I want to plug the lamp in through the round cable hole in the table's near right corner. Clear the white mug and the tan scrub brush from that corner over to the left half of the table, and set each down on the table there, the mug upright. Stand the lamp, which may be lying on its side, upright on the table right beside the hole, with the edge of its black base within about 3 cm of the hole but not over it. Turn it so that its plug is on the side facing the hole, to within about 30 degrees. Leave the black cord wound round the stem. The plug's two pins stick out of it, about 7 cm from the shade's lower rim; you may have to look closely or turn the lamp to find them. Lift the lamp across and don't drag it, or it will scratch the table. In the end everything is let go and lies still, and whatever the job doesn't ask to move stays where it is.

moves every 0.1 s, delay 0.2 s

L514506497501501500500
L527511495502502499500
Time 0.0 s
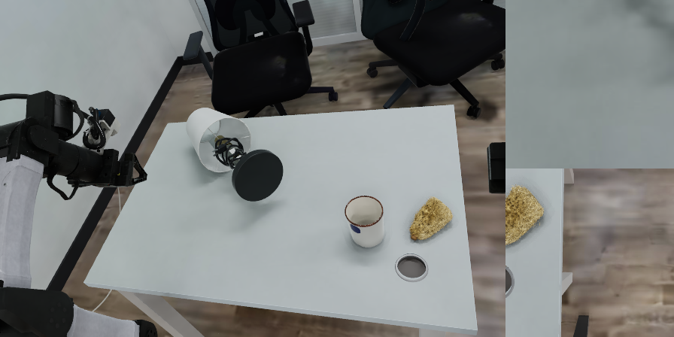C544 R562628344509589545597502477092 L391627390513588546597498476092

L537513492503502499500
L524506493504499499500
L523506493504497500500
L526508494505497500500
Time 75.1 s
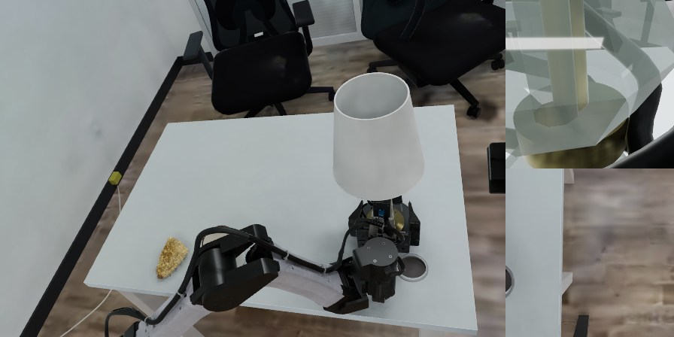C544 R562628344509589545597502477092 L517683386528503596596503472091

L498503499501500503500
L498503500501500503500
L498503500500500503500
L498504500500500503500
L498504500500500503500
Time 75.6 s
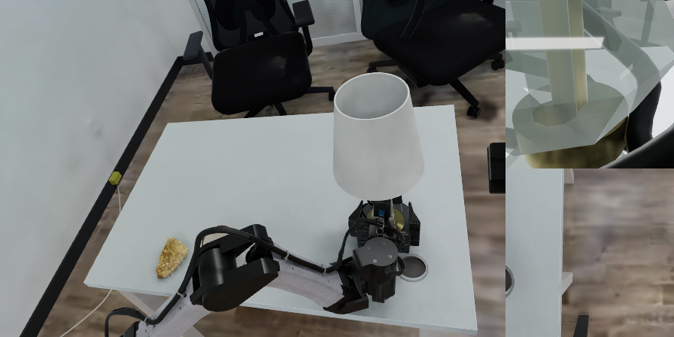C544 R562628344509589545597502477092 L517683386528503596596503472091

L498504500500500503500
L498504500500500503500
L498503500500500503500
L498504500500500503500
L498503500
L498503499
L498503500
L498503500
L498503500
L498503500
L498503500
L498503500
L493503485500502502500
L488503471499505501500
L487500465498506499500
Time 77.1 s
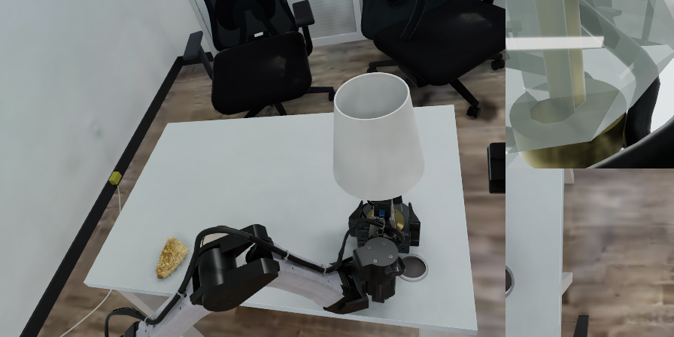C544 R562628344509589545597502477092 L516684385528504596596505472091

L487483463497506495500
L485475465495506493500
L484475468494505492500
L490479478496503491500
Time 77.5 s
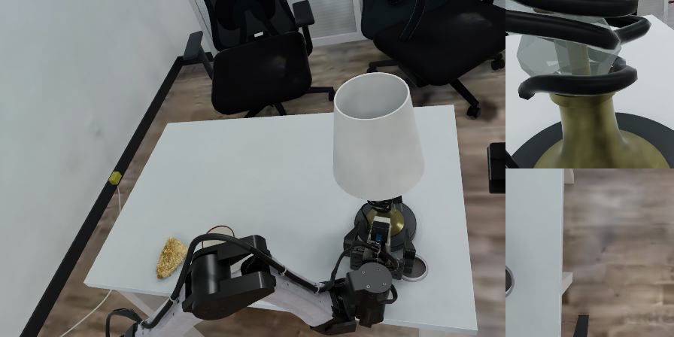C544 R562628344509589545597502477092 L512688374535508593593511464091

L490482483495503493500
L488485486494503496500
L488482486493503495500
L492478486494503493500
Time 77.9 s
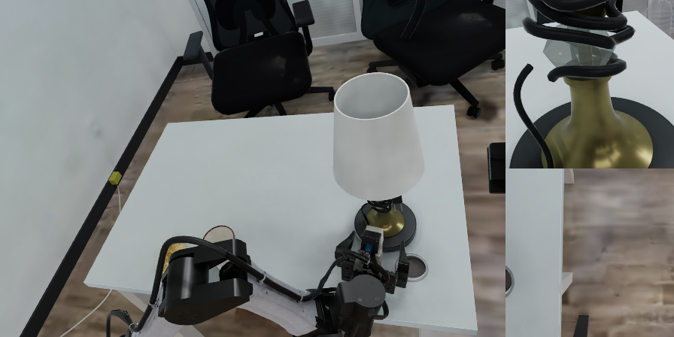C544 R562628344509589545597502477092 L508685366539513591591509460091

L494482488494503493500
L494486490495502494500
L494488492495502495500
L494488492496502495500
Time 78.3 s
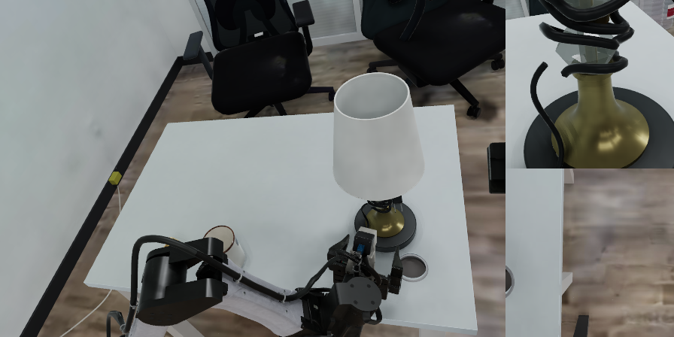C544 R562628344509589545597502477092 L505682362542518589590508456091

L494487492496502495500
L494488492496502496500
L495489495497501495500
L497490497498500495500
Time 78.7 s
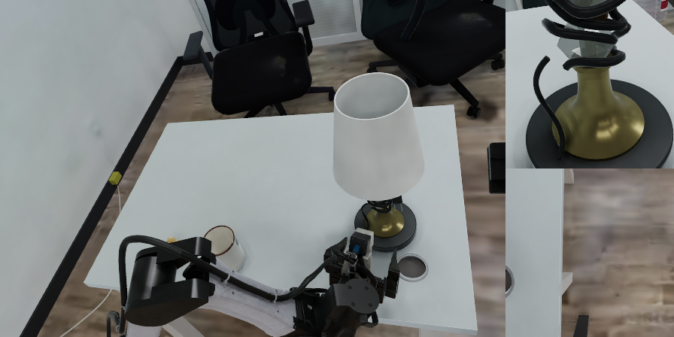C544 R562628344509589545597502477092 L504681360544521587589507454091

L497492499499500495500
L497492499499500496500
L497492499499500496500
L497491499499499496500
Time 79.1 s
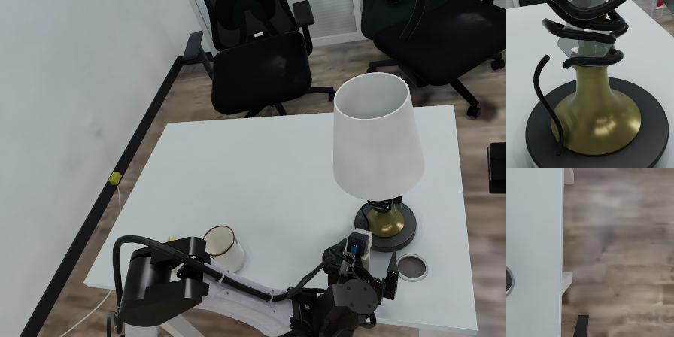C544 R562628344509589545597502477092 L503680359544522587588506453091

L497491499499499496500
L497491499499499496500
L498490499499499495500
L498490499500499495500
L498490499500500496500
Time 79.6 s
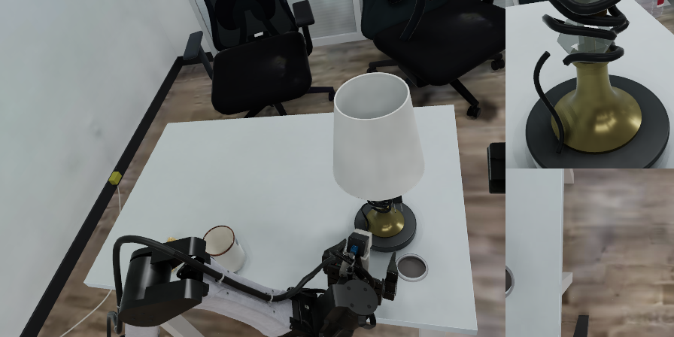C544 R562628344509589545597502477092 L503680359544523587588506453091

L498490499500500496500
L497490500500499496500
L497490500500499496500
L497490500500499496500
L497490500500499496500
L497491500500499496500
L498491500500499496500
L498494500
L498496500
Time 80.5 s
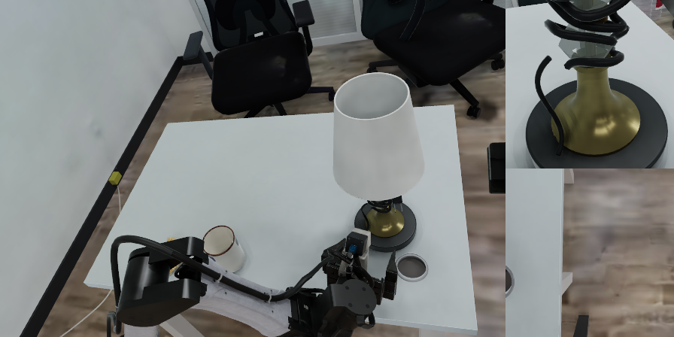C544 R562628344509589545597502477092 L503679359545522587588504453091

L498496500
L498496500
L498496500
L498496500
L498497500
L499498500
hold
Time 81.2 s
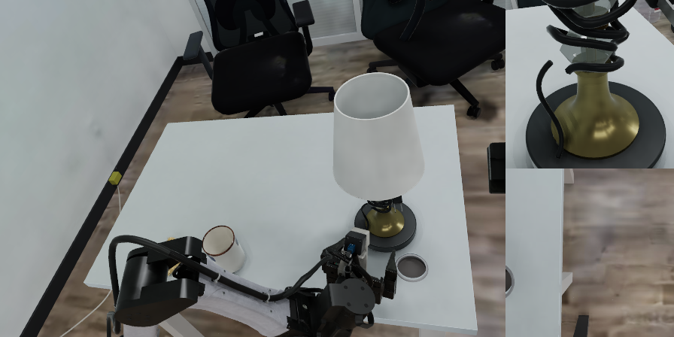C544 R562628344509589545597502477092 L503678359545522587588503453091

hold
hold
hold
hold
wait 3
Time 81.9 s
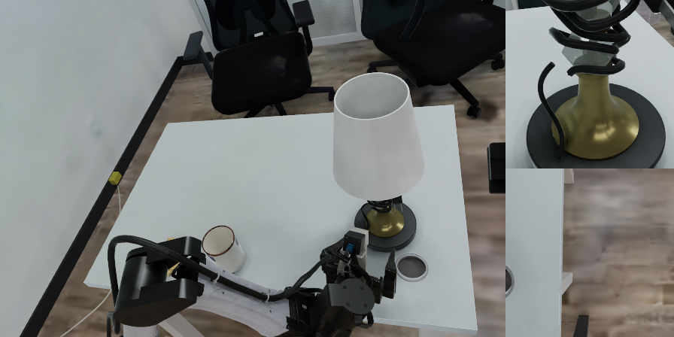C544 R562628344509589545597502477092 L503678359545521587589502454091

hold
hold
hold
hold
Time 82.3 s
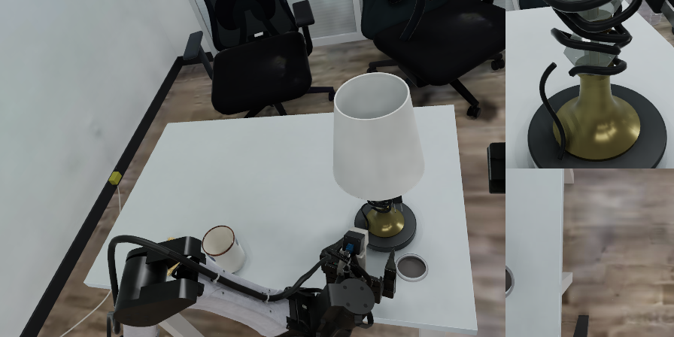C544 R562628344509589545597502477092 L503678359545521587589502454091

hold
hold
hold
hold
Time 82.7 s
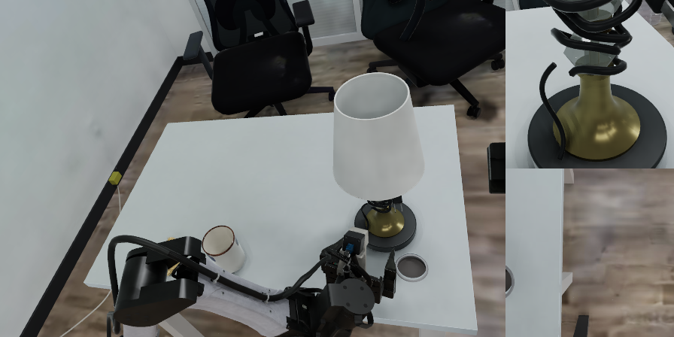C544 R562628344509589545597502477092 L503678359545521587589502454091

done
